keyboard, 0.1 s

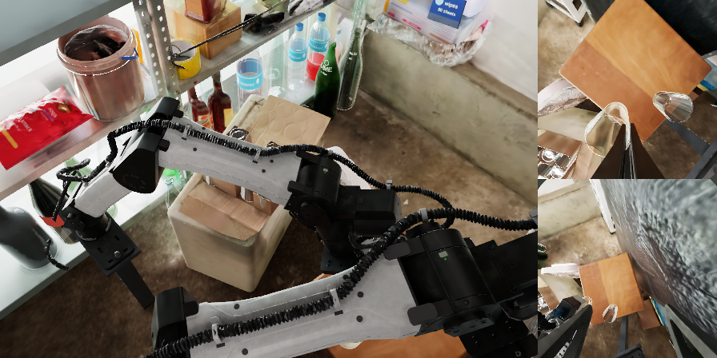R 274 550 174, 52 83 19, 33 1 -94, 94. L 155 728 301, 35 93 -10, -22 -2 -98, 6. Camera 960, 0 83 56, 100 0 0

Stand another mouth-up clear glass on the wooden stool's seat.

L> d1 f6 s1 x6
